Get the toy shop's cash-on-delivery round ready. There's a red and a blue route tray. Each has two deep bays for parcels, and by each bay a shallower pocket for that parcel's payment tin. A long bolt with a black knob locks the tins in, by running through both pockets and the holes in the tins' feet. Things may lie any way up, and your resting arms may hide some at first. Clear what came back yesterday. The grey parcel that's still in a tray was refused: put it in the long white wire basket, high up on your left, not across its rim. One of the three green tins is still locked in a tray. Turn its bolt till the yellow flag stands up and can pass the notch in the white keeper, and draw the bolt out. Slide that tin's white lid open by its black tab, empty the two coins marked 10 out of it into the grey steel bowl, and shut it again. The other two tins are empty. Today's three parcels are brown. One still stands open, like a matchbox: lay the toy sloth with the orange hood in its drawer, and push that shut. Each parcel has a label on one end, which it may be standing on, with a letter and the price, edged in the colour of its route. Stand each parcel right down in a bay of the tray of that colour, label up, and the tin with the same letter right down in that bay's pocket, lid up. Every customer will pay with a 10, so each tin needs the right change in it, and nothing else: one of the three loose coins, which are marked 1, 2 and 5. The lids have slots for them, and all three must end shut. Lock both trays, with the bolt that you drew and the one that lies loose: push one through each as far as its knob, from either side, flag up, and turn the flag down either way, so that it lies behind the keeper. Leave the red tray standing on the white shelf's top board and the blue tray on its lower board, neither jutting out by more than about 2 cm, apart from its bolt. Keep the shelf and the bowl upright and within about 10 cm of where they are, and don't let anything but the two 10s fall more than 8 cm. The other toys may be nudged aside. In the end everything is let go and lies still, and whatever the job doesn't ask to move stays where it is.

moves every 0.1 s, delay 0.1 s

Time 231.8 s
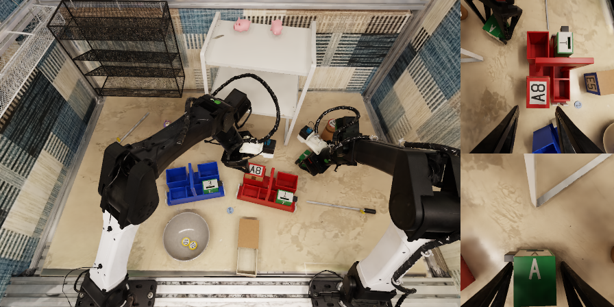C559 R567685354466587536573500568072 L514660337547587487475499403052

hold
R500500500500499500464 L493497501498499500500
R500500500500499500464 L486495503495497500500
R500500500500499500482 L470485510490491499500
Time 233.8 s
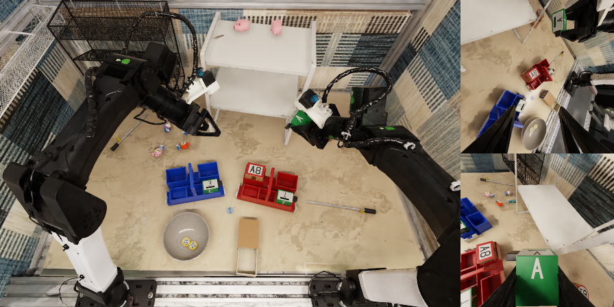C559 R544632356440553560557475578045 L488622341570571499553447433062

R427433494540491516490 L500486496504500498500
R431444488538493516490 L499487496504500498500
R434452484536495517490 L500489497503500499500
R442471481530497515490 L501494498
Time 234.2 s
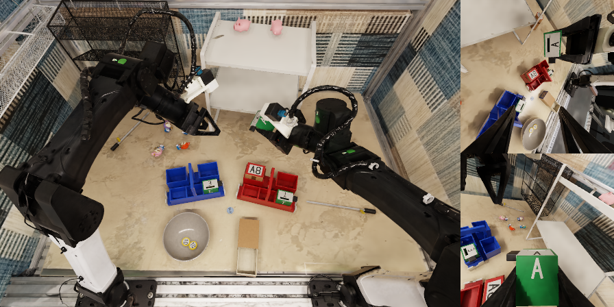C559 R515626349425527560547459578046 L488619340571570502552448432062

R447487481524498514490
R462499485516499510490
R474502489510500507490
R489485498509502507490
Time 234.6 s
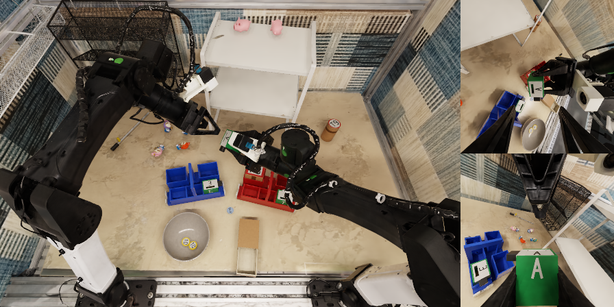C559 R499635340419520556542454578046 L488618340571570502552448432062

R497473504510503508490
R501469506510503508490
R501471505508503508490
R501474504507502507490
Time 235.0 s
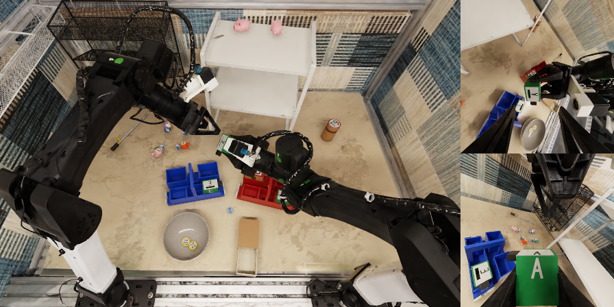C559 R497636340420519556543453577046 L489618340572570502552448432062

R501475504507502507490
R501477503506501506490
R501480502505501505490
R501485501504501503490
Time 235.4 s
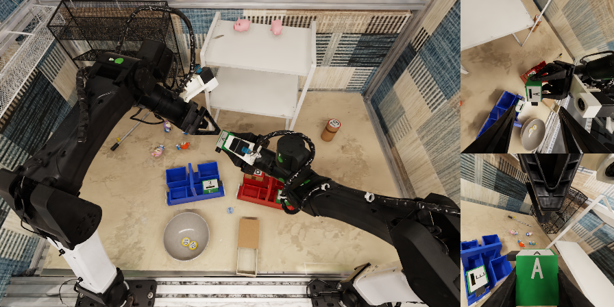C559 R497633341420513558546452575046 L489618340572570502552448432062

R501489501503501502490
R501491500
R500493499
R500495499
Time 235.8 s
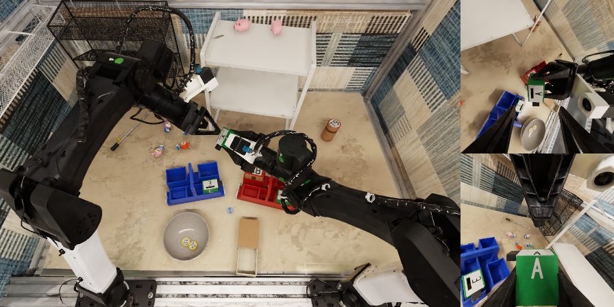C559 R498631341420511559547451573046 L489618340572570502552448432062

R500498500
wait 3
L501502502
L503502503501500499500
L508505503
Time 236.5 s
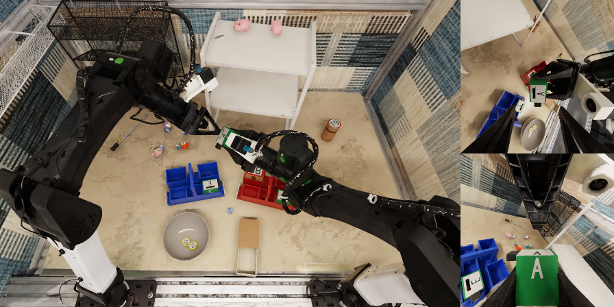C559 R498630341420510559548451573046 L489618340572570502552449432062

L512508503
L515513502
L515516503
L510513504
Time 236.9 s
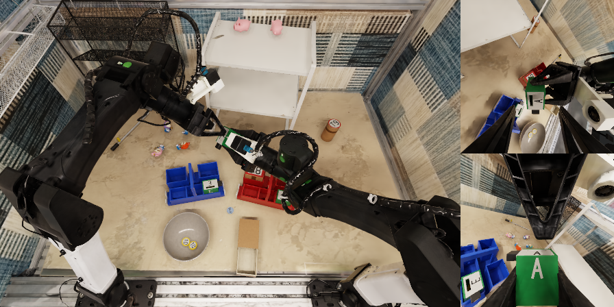C559 R498630341420510559548451573046 L493621339573569501550448431062

L508513504
L506513505
L506515503
L504511503
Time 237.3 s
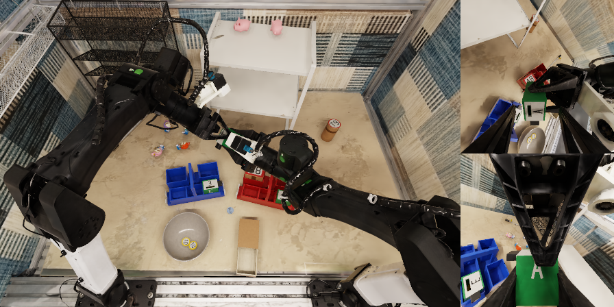C559 R498630341420510559548451573045 L496624340573568501550447432062

L503508503
L502507502
L502509501500499501500
L501507500
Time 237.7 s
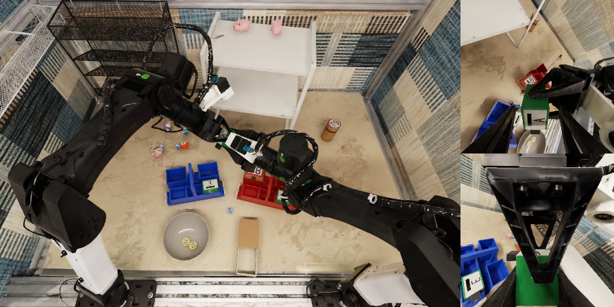C559 R498630341420510559548451573045 L498627339573569500550447432062

L500505500
L500506499500500502500
L499505499
L499503500
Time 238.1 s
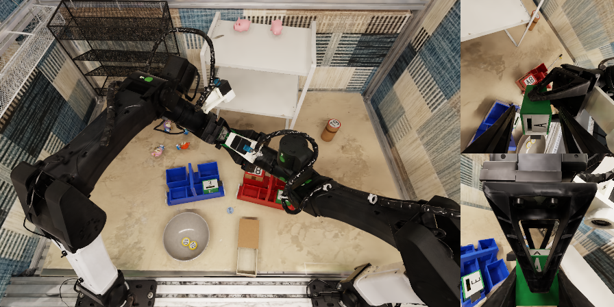C559 R498630341420510559547451573045 L499628339573568500550447432062

L498503500
L498503501
L498503500
L497503501
L498503500501499501462
L498502500500500501462
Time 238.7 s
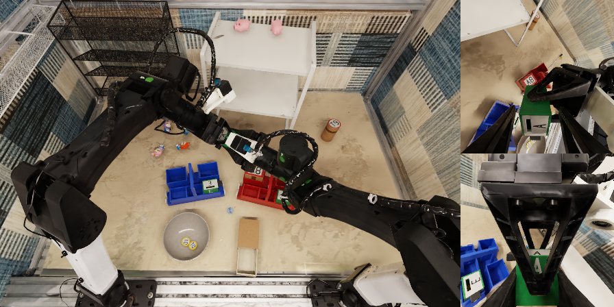C559 R498630341420510559547451573045 L499628339572569500551447432044

L499502500500500501481
L500500498500500500492
L500499498500500500491
L500500498500500500491
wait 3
L500499498
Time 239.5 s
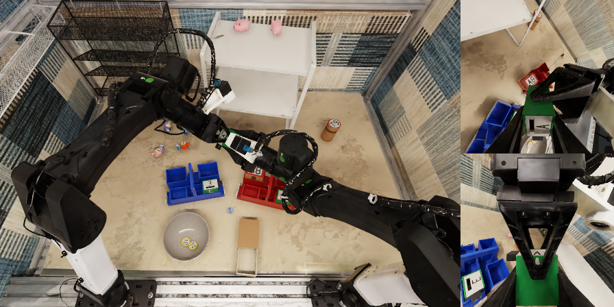C559 R498630341420511559547451573046 L498629340572570501552448432034

L500499498
L500499498
L500499499
L500499499
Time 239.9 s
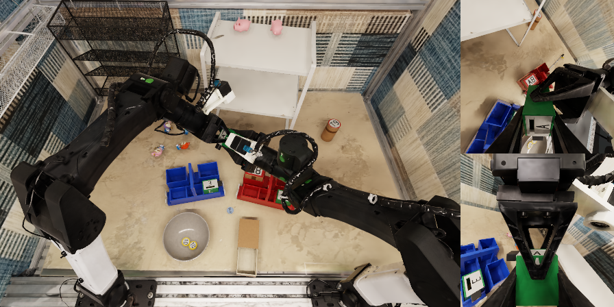C559 R498630341420511559547451573046 L498629340572569501552448432034

L500499499
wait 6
R500499500500500501515
R500500500500500501515
R503500497500499500511
R506504493 L499497504
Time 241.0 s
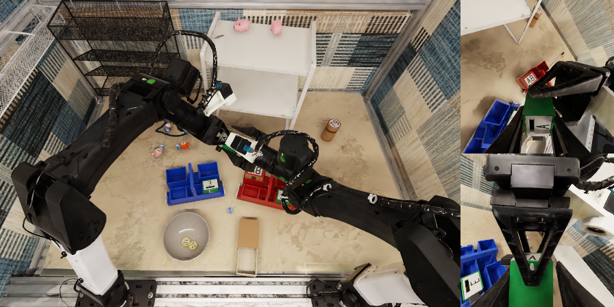C559 R498629341420509559547450573059 L499629338571571500552448432034

R517506483497498498500 L498496504
R527507472496497497500 L498496504
R543506461494495497500 L499496504
R550506457492494495500 L500496503
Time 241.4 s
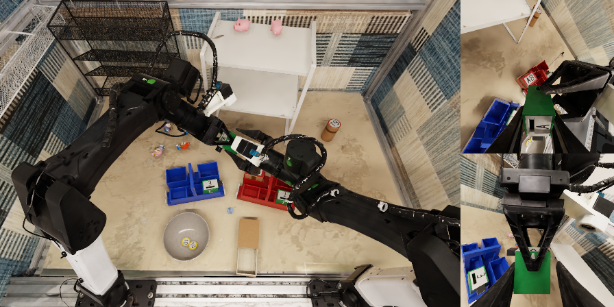C559 R504627335419508558547450573059 L499629338571570500552447432034

R556503456490493495500 L496501497508505504490
R555503454488491495500 L493506491514509508490
R555502454488490495500 L490513477522517516490
R554503454487489495500 L489520465527522522490
